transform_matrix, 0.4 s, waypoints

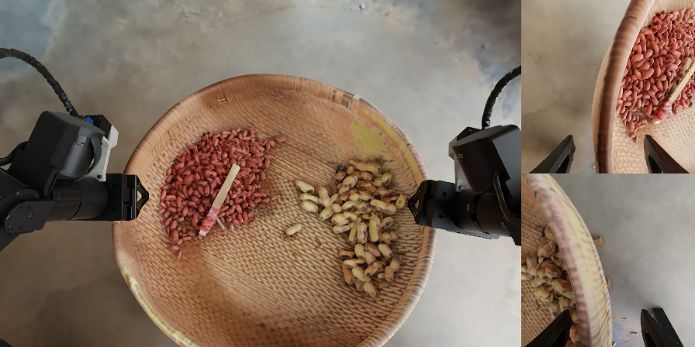R 253 -255 442, 37 14 -92, -11 -97 -20, 66. L 268 228 452, 38 -20 -90, -7 -98 19, 65. Camera 26 2 1054, 42 2 -91, 1 -100 -2
right matrix: 0.920 -0.115 0.375 0.253 -0.180 -0.973 0.143 -0.255 0.348 -0.199 -0.916 0.442; gripper: 0.066
left matrix: 0.924 -0.071 0.376 0.268 0.007 -0.979 -0.202 0.228 0.383 0.190 -0.904 0.452; gripper: 0.065

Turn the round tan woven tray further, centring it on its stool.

right matrix: 0.886 0.418 0.203 0.366 0.340 -0.881 0.328 -0.223 0.316 -0.221 -0.923 0.450; gripper: 0.067
left matrix: 0.814 0.428 0.393 0.163 0.477 -0.878 -0.030 0.208 0.333 0.212 -0.919 0.453; gripper: 0.067
